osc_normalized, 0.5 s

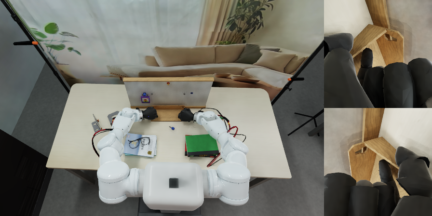R 576 -104 14, 42 5 -90, -35 -91 -21, 20, tips -4 -138 188, -2 -164 187, -20 -127 109, -5 -129 101, 11 -124 92. L 578 136 16, 42 -4 -91, 36 -91 21, 20, tips -21 123 188, -24 152 183, -34 122 110, -15 126 104, -3 128 97. Camera -146 24 1277, 52 2 -85, 1 -100 -2

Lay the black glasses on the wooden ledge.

[-0.002, -0.001, -0.002, 0.000, 0.000, 0.000, 0.49, 0.000, 0.000, 0.000, 0.000, 0.000, 0.000, 0.000, 0.000, 0.000, 0.000, 0.000, 0.000, 0.000, 0.000, 0.000, 0.002, -0.008, -0.001, 0.002, -0.003, -0.003, 0.49, 0.000, 0.000, 0.000, 0.000, 0.000, 0.000, 0.000, 0.000, 0.000, 0.000, 0.000, 0.000, 0.000, 0.000, 0.000]
